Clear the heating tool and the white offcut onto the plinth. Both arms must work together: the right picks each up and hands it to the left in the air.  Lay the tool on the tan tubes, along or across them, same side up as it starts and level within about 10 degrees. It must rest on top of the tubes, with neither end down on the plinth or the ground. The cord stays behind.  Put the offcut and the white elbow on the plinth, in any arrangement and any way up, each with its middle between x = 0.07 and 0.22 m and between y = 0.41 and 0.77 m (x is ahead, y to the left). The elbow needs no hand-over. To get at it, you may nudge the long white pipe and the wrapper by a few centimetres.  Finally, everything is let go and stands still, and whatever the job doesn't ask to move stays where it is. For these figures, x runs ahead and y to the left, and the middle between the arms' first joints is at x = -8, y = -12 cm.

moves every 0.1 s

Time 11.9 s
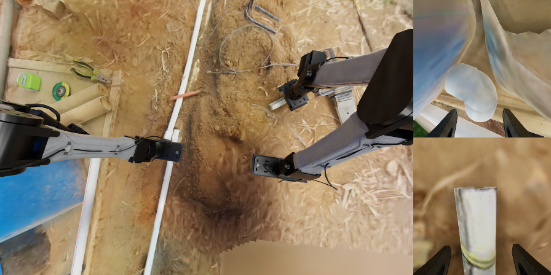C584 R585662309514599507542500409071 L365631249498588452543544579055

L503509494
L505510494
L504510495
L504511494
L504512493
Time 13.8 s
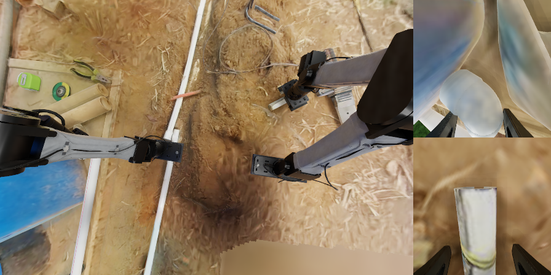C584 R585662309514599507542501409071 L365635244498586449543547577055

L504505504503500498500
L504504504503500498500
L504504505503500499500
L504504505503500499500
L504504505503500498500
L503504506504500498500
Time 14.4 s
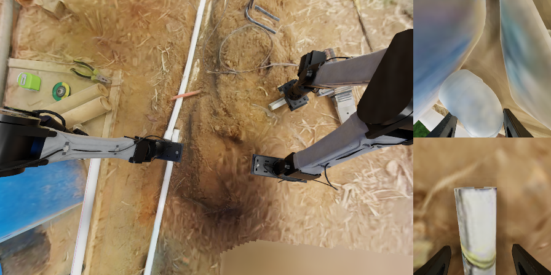C584 R585662309514599507542501409071 L365635244498586449543547577055

L503504506504500498500
R500499501500500500460 L503504506504500498460
R500499501500500500460 L503503506504500498460
R500499501500500500460 L501505510506500499460
R500499501500500500468 L501505509505500499460
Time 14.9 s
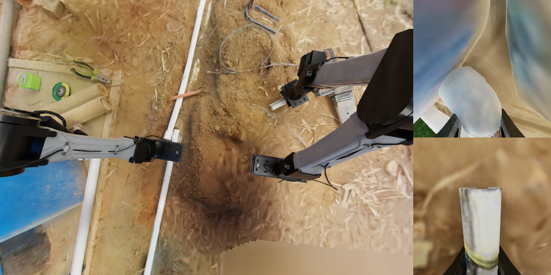C584 R585662309514599507542501409031 L366635243499585447543548576043

R500499501500500500471 L501504509505500499460
R500499501500500500471 L501504509505500499490
R500499501500500500471 L501504509505500499490
L501504509505500499490
L501504509505500499490
L501504509505500499490
L501504508505500499490
L501504507505500499490
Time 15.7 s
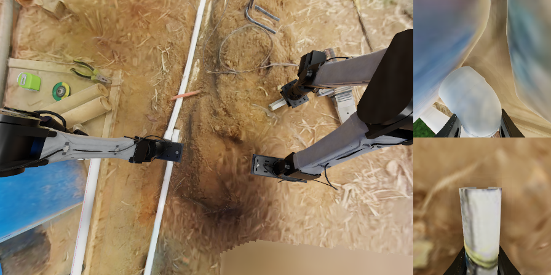C584 R585662309514599507542501409030 L366635243499585448542548577043

R501499502 L501504507505500499490
R501499502 L501504507505500499490
R501499502 L501504507505501499490
R501499502 L501504507505501499490
L501504507505501499490
R501499502 L501504507505501499490
L501504508505501499490
L501504508505501499490
L501504507505501499490
L501504507505500499490
L501504507505501499490
R500485500 L501498510505501499490
R500470500 L502492512505501499490
R501462504 L502488512505500499490
R498460514506499501490 L501482514504501500490
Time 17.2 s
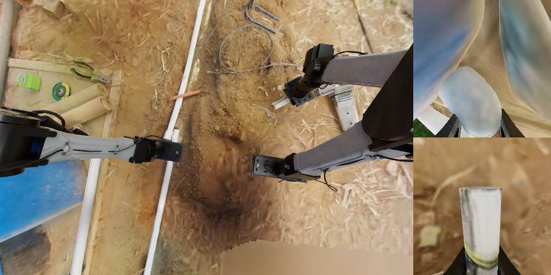C584 R585653308514599506542500409030 L367635245501587451543544579043

R493462515505497502490 L500477513
R491468513504497503490 L497474510500501503490
R482474519507495504490 L494467508499500506490
R473479525509493506490 L491460506497500508490
R468482525508492508490 L488456503495500511490
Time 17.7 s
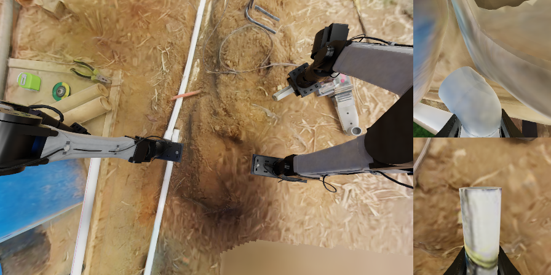C584 R580641315509599514547509412030 L371631251508590457548535581043

R465485526508491509490 L486452503495499512490
R463488526509491510490 L487450502494499512490
R460490527509490511490 L487449503494499512490
R458489528510490511490 L483453507494502512490
R457489528510489512490 L480457511495504513490
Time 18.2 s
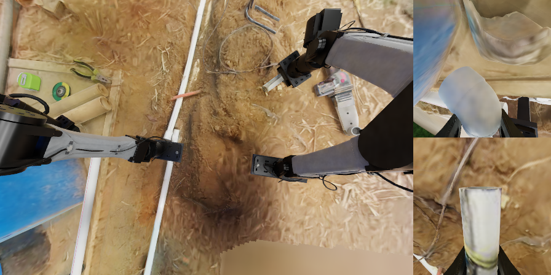C584 R565635325495596526555524420030 L370620256507590457548535581043

R456490525509489512490 L478460514496505512490
R468495517506493509490 L483467506495503510490
R467496515505492509490 L481475508495504510490
R463495515505491509490 L480481512495506508490
R456493518507489511490 L477482519495509508490
